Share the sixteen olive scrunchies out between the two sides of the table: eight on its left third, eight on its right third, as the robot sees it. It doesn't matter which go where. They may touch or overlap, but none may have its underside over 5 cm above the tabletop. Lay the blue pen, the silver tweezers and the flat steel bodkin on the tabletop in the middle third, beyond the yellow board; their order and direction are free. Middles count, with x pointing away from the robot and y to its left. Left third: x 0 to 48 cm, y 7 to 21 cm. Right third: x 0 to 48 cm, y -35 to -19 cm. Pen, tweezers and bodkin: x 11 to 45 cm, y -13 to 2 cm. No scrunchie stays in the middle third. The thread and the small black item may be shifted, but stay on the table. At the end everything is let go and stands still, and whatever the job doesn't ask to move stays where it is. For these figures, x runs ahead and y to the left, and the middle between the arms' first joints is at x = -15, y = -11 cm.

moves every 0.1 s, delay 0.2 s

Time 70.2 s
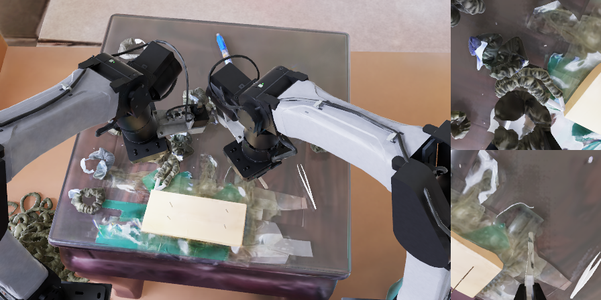C564 R511690335497600503586501551006 L464690339506600507529505405033

R478509512495517496500 L471497469503503498500
R479514512495517496500 L471502469503504498500
R480518511495518495500 L470507469502504498500
R484520509495516495500 L473509471501504498500
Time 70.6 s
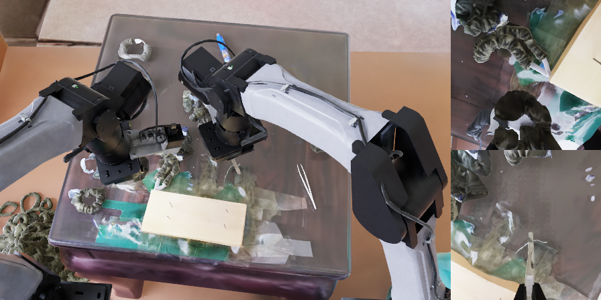C564 R501691342496600504593502537006 L454690330506599509529506404033

R492526502495512495500 L482515481501503498500
R502529497495508495500 L491519490501503498500
R506530495495505495500 L496522495501503498500
R505530496496503496500 L499520498502503497500
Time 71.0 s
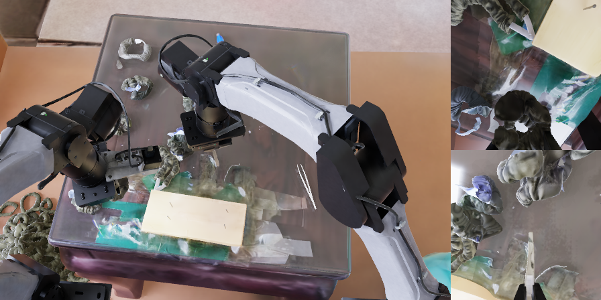C564 R495695346497600503597502524006 L446695323505600507527506404033

R505531496496502496500 L499517500502502497500
R505528495496502496500 L500512500501502497500
R506526495497501496500 L500511500501501497500
R506525495497501497500 L500512499
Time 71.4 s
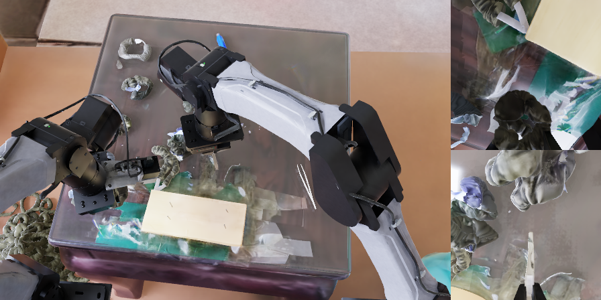C564 R494699347498600502597502523006 L446698323506599509526507404033

R507526495497500497500 L500514497
R506526495497500497500 L500514497
R506526495497500497500 L500513498
R506524495497500497500 L500511498
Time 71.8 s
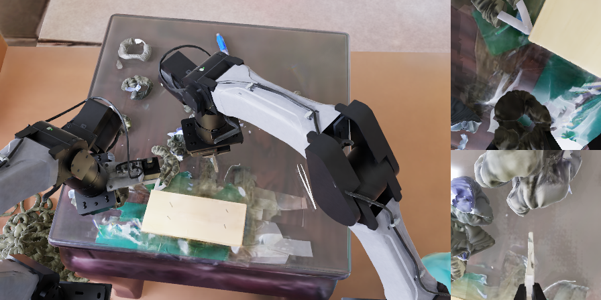C564 R494702346498600502597502522006 L446701323506599509526507404033

R507522495497500496515 L500508497500501498523
R507520495496500496515 L500506497500502498523
R507519494496500496509 L500505496500501498512
R507518494496500496500 L499505495
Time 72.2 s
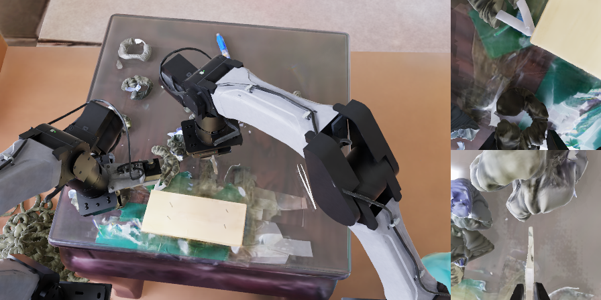C564 R494703347497600502597502522020 L446703324506599510527508404054

R507517495497500496500 L499505495
R506515495497500497500 L500503496
R505510496498500498500
R503504499 L502499500
